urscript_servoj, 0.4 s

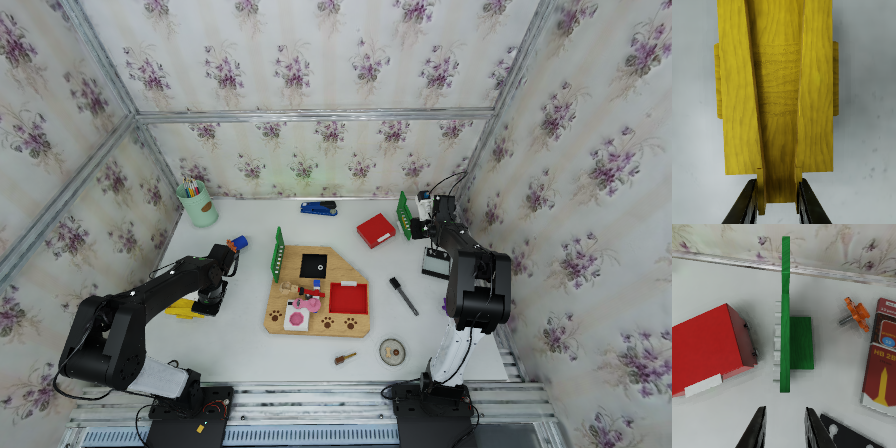R joints -8 108 73 -12 -11 -12, 502 -342 126, 70 10 -71, 15 -99 1, 26. L joints -11 87 49 -51 -20 -94, 246 313 64, 9 33 -94, 99 -13 5, 28. Camera -127 -60 887, 64 -1 -77, -1 -100 0
servoj([-0.1415, 1.8901, 1.2808, -0.2041, -0.2005, -0.2088]) # right
rq_move(180) # right
servoj([-0.1991, 1.5133, 0.8526, -0.8944, -0.3436, -1.6487]) # left
rq_move(175) # left

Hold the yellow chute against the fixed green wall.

servoj([-0.3616, 1.6268, 0.9790, -0.9261, -0.3838, -1.5751]) # left
rq_move(255) # left
